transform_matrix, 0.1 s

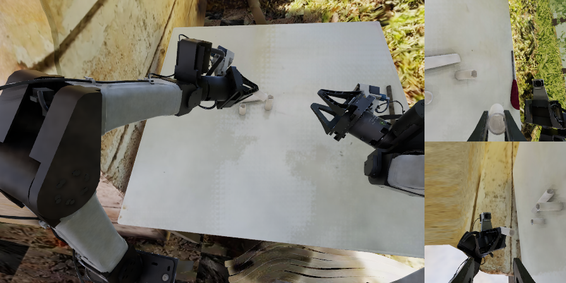R 419 -156 152, 59 81 -2, -3 0 -100, 44. L 455 3 134, 46 -78 -43, -8 -52 85, 18. Camera 58 3 553, 47 16 -87, 18 -98 -8
right matrix: 0.809 -0.034 0.587 0.419 -0.587 0.003 0.810 -0.156 -0.030 -0.999 -0.017 0.152; gripper: 0.044
left matrix: 0.885 -0.084 0.458 0.455 0.353 -0.520 -0.778 0.003 0.303 0.850 -0.431 0.134; gripper: 0.018

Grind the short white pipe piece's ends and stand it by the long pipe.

right matrix: 0.820 -0.027 0.572 0.410 -0.572 0.004 0.820 -0.192 -0.024 -1.000 -0.012 0.163
left matrix: 0.860 -0.216 0.463 0.466 0.211 -0.675 -0.707 -0.007 0.465 0.706 -0.535 0.135; gripper: 0.004
